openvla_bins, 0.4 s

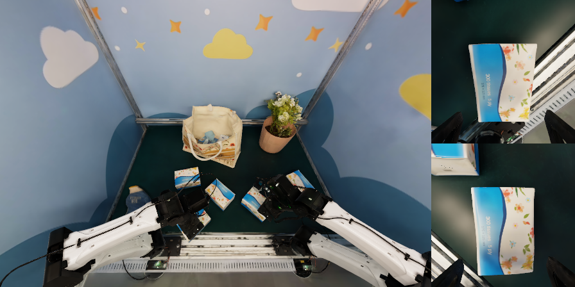R 229 274 664, -25 39 89, 70 -56 44, 94. L -108 322 610, 9 57 82, 68 57 -47, 94. Camera 798, 1 -63 -77

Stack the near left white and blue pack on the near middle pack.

130 131 131 128 128 129 255 128 128 128 128 128 128 255
